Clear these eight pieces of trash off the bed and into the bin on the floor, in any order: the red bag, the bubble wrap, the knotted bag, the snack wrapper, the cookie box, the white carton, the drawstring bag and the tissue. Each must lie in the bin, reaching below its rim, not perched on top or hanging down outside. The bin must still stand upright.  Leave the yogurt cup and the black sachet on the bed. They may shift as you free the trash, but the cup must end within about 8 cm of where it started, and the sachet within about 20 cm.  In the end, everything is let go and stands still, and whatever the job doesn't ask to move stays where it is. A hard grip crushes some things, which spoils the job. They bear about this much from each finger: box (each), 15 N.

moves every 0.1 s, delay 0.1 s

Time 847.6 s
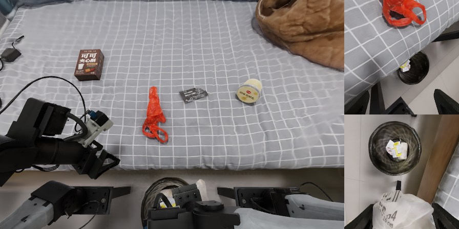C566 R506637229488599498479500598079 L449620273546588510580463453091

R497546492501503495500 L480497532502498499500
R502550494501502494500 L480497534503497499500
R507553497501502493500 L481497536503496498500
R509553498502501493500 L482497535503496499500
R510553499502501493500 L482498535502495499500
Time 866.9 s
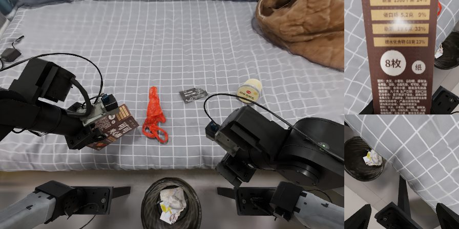C566 R541619266491599510566499575092 L447612281523596513552499414049

L510495474502511498500
L508496475501510498500
L507496475501509498500
L506496480501507498500
L505497483501505498500
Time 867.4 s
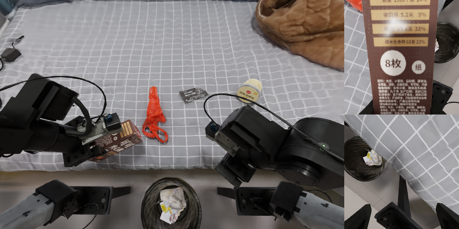C566 R541619266491599510566499575092 L450611273525596511541500409049

L504497485501504498500
L503497486501504498500
L503497486501504499500
L503497486500504499500
L502497486500504499500
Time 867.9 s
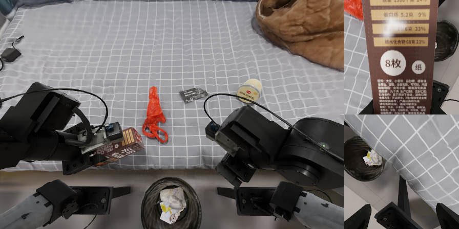C566 R541619266491599510566499575092 L451611268526596509536499407049

L501497490
L501497492
L500498494
L500498494
L500498495
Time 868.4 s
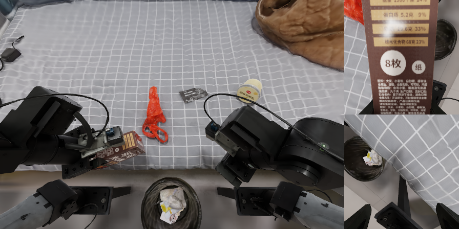C566 R541619266491599510566499575092 L452611267526596509535499406049

L500497495
L500498496
L500499498
hold
hold
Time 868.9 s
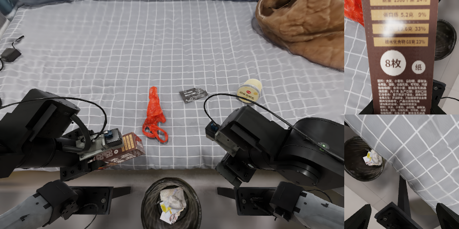C566 R541620266491599510566499575092 L452610266527596509533500406049

hold
R494500504500502500500 L505501493500503500500
R488500509500504500500 L510501488500505501500
R478500518500508501500 L517502479500509502500
R468497526501511502500 L521503476501510503500
R462494531502512503500 L524504474501510503500
R461494532503513502500 L525504475501508503500
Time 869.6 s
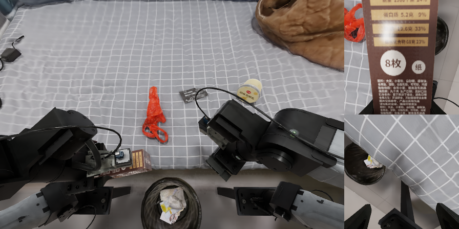C566 R534621272492599509572500569092 L460611255527596503514499401049

R462495532503513502500 L525505476501507503500
R462495532504514502500 L526506476501507504500
R462495532504514501500 L526508477502508504500
R461496532504513501500 L528508477503509503500
R460496532504513501500 L528510478503509502500
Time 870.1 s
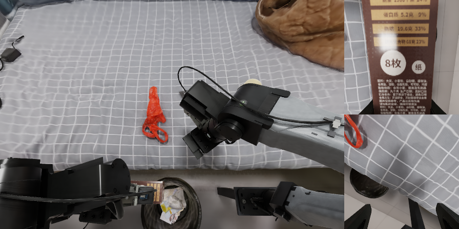C566 R521621284494599511583499555092 L470615242521598497494498400049

R460497531503513502500 L528511478503510501500
R460497531504513502500 L527515478502509501500
R461498530503513501500 L526518478502509501500
R461498530503513500500 L524523480502505501500
R461499529503513500500 L521528481
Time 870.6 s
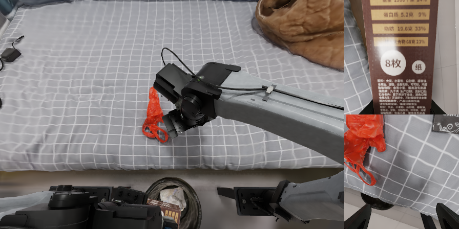C566 R506621298495599513592499538092 L482624229519598493477498403049

R461499529503513500500 L516533483502499501500
R461500528503513500500 L513536485503497501500
R461502529504513501500 L510538488503497502500
R461504528504513501500 L509539490503497502500
R462506527503513500500 L507541492503497502500
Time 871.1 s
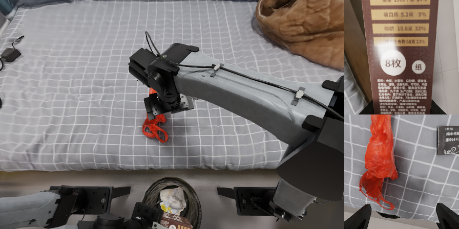C566 R493622308497599515597499524092 L487637222519598493476498403049

R462508527503513500500 L506541493503497501500
R466510523503511500500 L505542494503497501500
R472510518503509500500 L504542495503497502500
R481507510503505500500 L504543495503498502500
R487504504504503500500 L504543495503498502500
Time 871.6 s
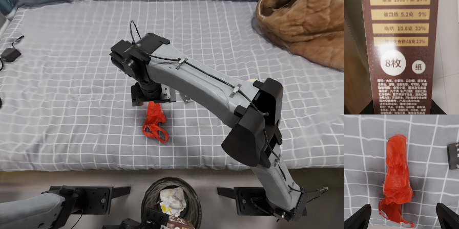C566 R483624317499599516599499510092 L490654216519598493477498403049

R491502500503501500500 L503543494503498501500
R492502499 L503543495503498501500
R493502499 L502543496503498502500
R493502499 L502544497503498502500
R494503500 L503544498503498501500
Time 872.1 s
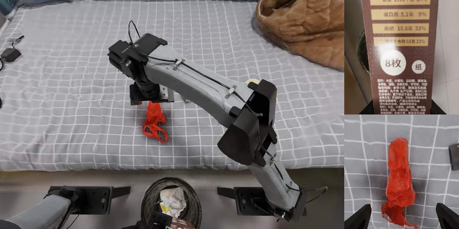C566 R482624317499599517600499509092 L492672212518598493478497403049

R496503501 L505543497503499500500
R498503502 L506542498503499500500
R499502502 L509542498503499499500
L511541498502499498500
L511542499502499498500
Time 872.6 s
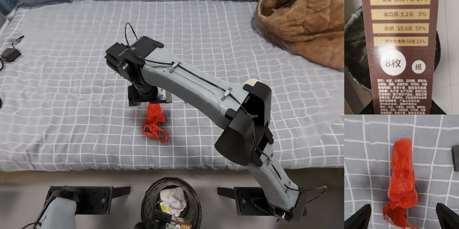C566 R481625317500598518600498509092 L491690211517598494478498403049

L508543500503499499500
L508544500503499498500
L507544501502499498500
L506544503502499498500
L505544503
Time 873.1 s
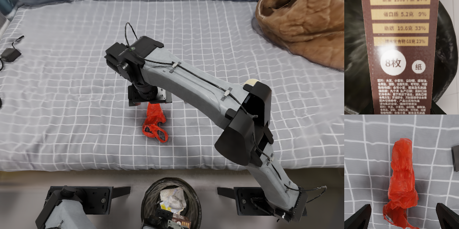C566 R481625317500598518600498509092 L492708210517598494478498403049

L505545503
L506545503
L505545504
L504545504
L504543504
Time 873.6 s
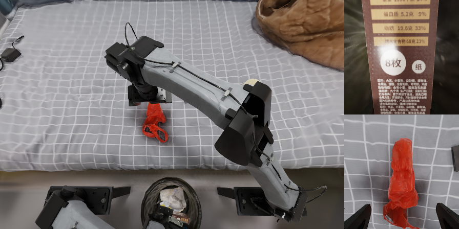C566 R481625317500598518600498509092 L492726210517598494478498403049

L504531504
L504527504
L506525503502499498500
L505525504502499498500
L502519505
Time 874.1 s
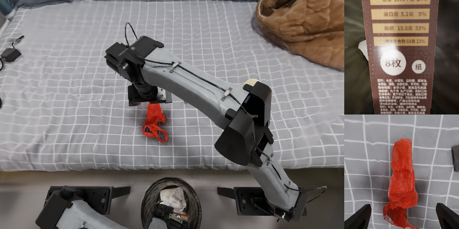C566 R481625317500598518600498509092 L493737210517598494478498403049

L501517505
L503516504
L503516504502499498500
L504514504
L502516503
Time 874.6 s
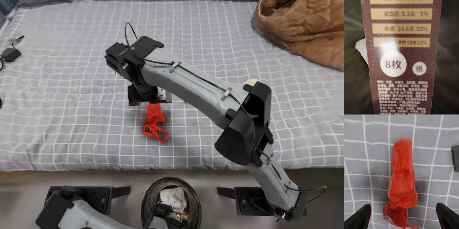C566 R481625317500598518600498509092 L493740210517598495478499402049

L500518504
L498519505
L498517504
L499514504
L500511503
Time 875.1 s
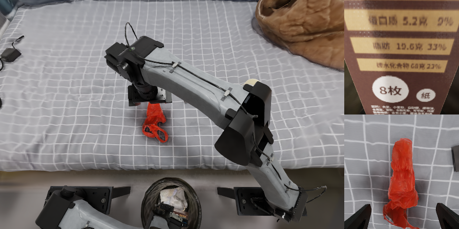C566 R481625317500598518600498509092 L493743210518598495478499402049

L500509503
L500509503
L500509503
L500508503
L499507503
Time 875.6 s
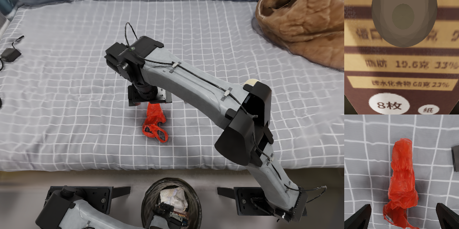C566 R481625317500598518600498509092 L494744210519598496479500402049

L498507503
L497507503
L497506503
L496506503
L496506502
R500505496 L497504501500500501506
R500510492500501499500 L498501499
